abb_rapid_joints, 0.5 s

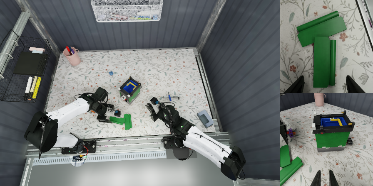R joints 45 31 11 -1 1 0, 195 -119 134, 68 64 -36, 69 -73 0, 14. L joints -33 82 44 -44 26 71, 162 104 54, -13 -45 -88, -96 30 -1, 65. Camera -146 -48 965, 46 -3 -89, -5 -100 0
T_ROB_R: MoveAbsJ [44.6,30.6,10.6,-1.3,0.7,-0.1], vmax, fine, tool0;
T_ROB_R: g_MoveTo 14.2;
T_ROB_L: MoveAbsJ [-33.5,81.7,44.1,-43.8,26.4,70.9], vmax, fine, tool0;
T_ROB_L: g_MoveTo 65.5;

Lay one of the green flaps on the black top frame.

T_ROB_R: g_MoveTo 13.6;
T_ROB_L: MoveAbsJ [-33.7,82.0,42.1,-39.9,28.6,72.3], vmax, fine, tool0;
T_ROB_L: g_MoveTo 66.1;
